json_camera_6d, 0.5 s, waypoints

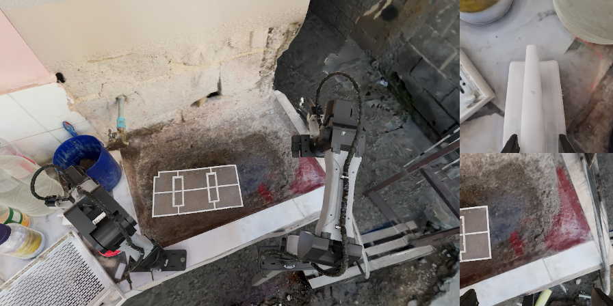R 246 -13 776, -4 8 100, 100 -1 4, 93. L -552 216 918, -57 50 65, -15 -84 52, 35. Camera 965, 1 -52 -85
{"right": {"position": [0.246, -0.013, 0.776], "rotation": [-0.014, -0.997, 0.079, 0.999, -0.011, 0.040], "gripper": 0.093}, "left": {"position": [-0.552, 0.216, 0.918], "rotation": [-0.806, -0.202, -0.556, -0.150, -0.839, 0.523], "gripper": 0.035}}

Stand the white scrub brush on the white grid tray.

{"right": {"position": [0.246, -0.013, 0.776], "rotation": [-0.014, -0.997, 0.079, 0.999, -0.011, 0.040], "gripper": 0.093}, "left": {"position": [-0.551, 0.220, 0.918], "rotation": [-0.808, -0.201, -0.553, -0.152, -0.836, 0.526], "gripper": 0.014}}
